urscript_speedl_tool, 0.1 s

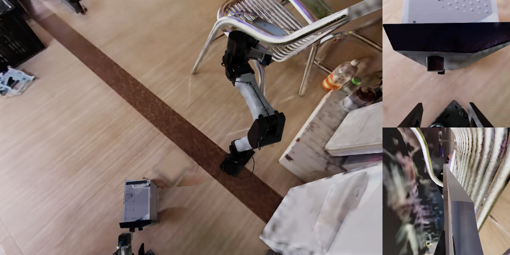R 277 553 676, 71 3 71, -3 100 -2, 8. L -207 811 -98, -3 82 57, 100 0 6, 58. Camera 971, 0 90 43, 100 0 0

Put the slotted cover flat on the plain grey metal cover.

speedl(in_tool([0.003, 0.002, 0.003, 0.00, 0.00, 0.00]), a=5) # right
rq_move(255) # right
speedl(in_tool([0.000, 0.000, 0.000, 0.00, 0.00, 0.00]), a=5) # left
rq_move(97) # left
